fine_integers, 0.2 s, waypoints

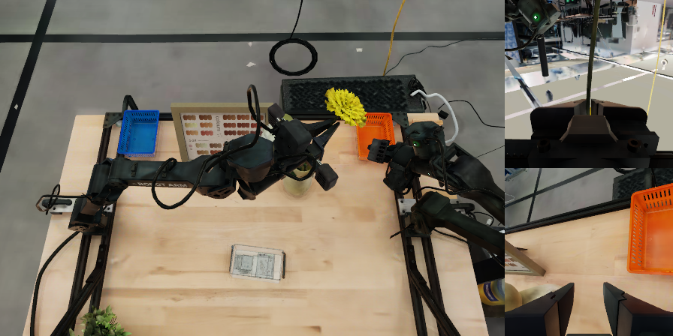R 165 -319 182, 57 48 -67, 10 -84 -53, 26. L 71 -146 461, 57 -82 7, 82 58 1, 3. Camera -275 -10 1047, 40 2 -91, 1 -100 -1
16543,-31875,18244,-24494,979,-8115,2586,7128,-14627,46085,7215,13693,-7546,316

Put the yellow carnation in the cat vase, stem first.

16534,-31884,18234,-24499,983,-8102,2600,7678,-14793,45955,7247,13649,-7604,0
